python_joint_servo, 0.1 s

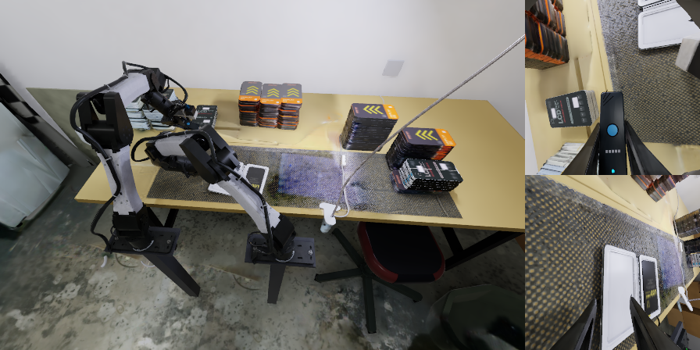R joints 61 139 111 -84 45 67, 296 57 51, 48 -56 -67, -12 -81 58, 41. L joints 3 118 105 -66 28 105, 447 177 142, 21 -45 -87, -93 17 -31, 31. Camera -277 -185 737, 63 5 -78, 7 -100 0
right.servo_j([1.061, 2.424, 1.945, -1.459, 0.784, 1.171])
right.gripper.move(0.041)
left.servo_j([0.055, 2.056, 1.841, -1.155, 0.491, 1.827])
left.gripper.move(0.031)

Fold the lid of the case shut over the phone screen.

right.servo_j([1.059, 2.420, 1.916, -1.437, 0.785, 1.171])
right.gripper.move(0.040)
left.gripper.move(0.024)
